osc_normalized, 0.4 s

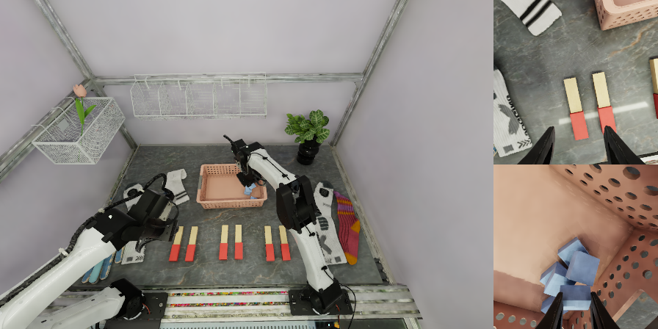R 441 -88 62, 15 -5 -99, 52 -85 13, 28. L 210 205 134, 36 -8 -93, -22 -98 0, 50. Camera -50 -63 790, 64 -1 -77, -2 -100 0

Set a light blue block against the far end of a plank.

[0.000, 0.012, 0.229, 0.024, -0.029, -0.011, 1.00, 0.000, 0.000, 0.000, 0.000, 0.000, 0.000, -0.05]
